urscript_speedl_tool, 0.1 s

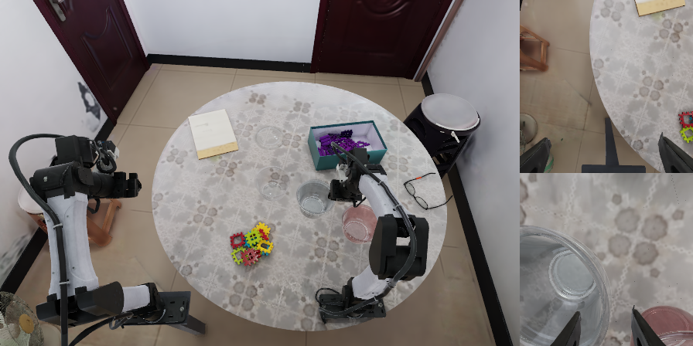R 259 870 482, -15 96 26, 99 15 -2, 42. L -397 661 401, 1 88 47, 100 -3 4, 92. Camera 980, -1 83 56, 100 2 0

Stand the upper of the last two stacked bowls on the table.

speedl(in_tool([0.000, 0.000, 0.000, 0.00, 0.00, 0.00]), a=5) # right
rq_move(134) # right
speedl(in_tool([0.000, 0.000, 0.000, 0.00, 0.00, 0.00]), a=5) # left
rq_move(0) # left
